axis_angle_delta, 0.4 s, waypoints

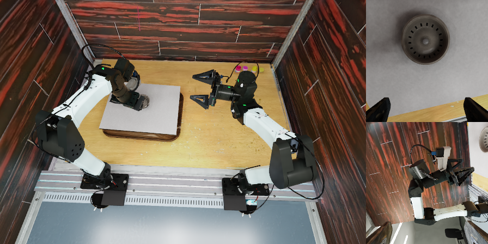R 289 -64 323, 15 99 2, -22 5 -97, 90. L 308 208 171, 22 -7 -97, -31 -95 0, 90. Camera -190 -31 886, 50 1 -86, 3 -100 1

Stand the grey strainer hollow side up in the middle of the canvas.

right position: 0.0 0.0 0.0; rotation: -0.93 0.30 0.20 0.1; gripper: 9.1
left position: 0.2 -0.1 0.9; rotation: -0.42 -0.91 -0.01 1.0; gripper: 9.1
